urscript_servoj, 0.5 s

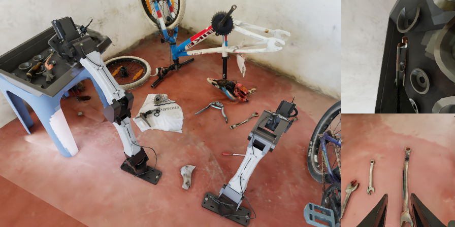R joints -14 120 81 -4 3 5, 539 -345 71, 70 -21 -68, -32 -95 -4, 44. L joints 74 103 149 -67 2 72, 124 624 504, 29 89 -35, 20 -42 -89, 4. Camera -431 -162 983, 62 30 -72, 43 -90 -1
servoj([-0.2357, 2.0874, 1.4086, -0.0745, 0.0472, 0.0936]) # right
rq_move(132) # right
servoj([1.2991, 1.8012, 2.6036, -1.1669, 0.0430, 1.2571]) # left
rq_move(243) # left

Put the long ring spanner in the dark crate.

servoj([-0.2529, 2.1468, 1.4344, -0.0994, 0.0834, 0.0877]) # right
rq_move(131) # right
servoj([1.3145, 1.8115, 2.5778, -1.1837, 0.0412, 1.2771]) # left
rq_move(255) # left
